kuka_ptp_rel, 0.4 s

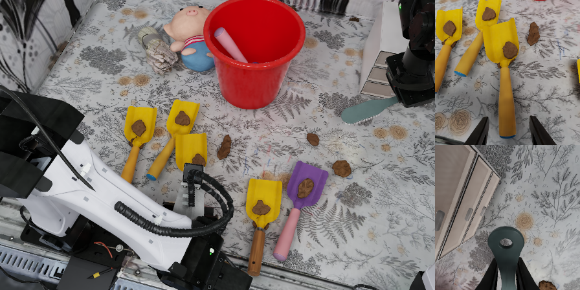R joints 13 109 89 -56 13 77, 408 -245 115, 26 -17 -95, -88 -44 -17, 21. L joints -98 95 47 -63 -40 -113, 92 108 62, 70 18 -69, 15 -98 -10, 43. Camera -148 -19 729, 49 14 -86, 26 -97 -1

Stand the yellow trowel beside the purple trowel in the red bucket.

R: GRIP(0.0)
L: PTP_REL {A1 0.57, A2 -1.83, A3 -4.60, A4 5.44, A5 -1.41, A6 0.22}
L: GRIP(44.2)
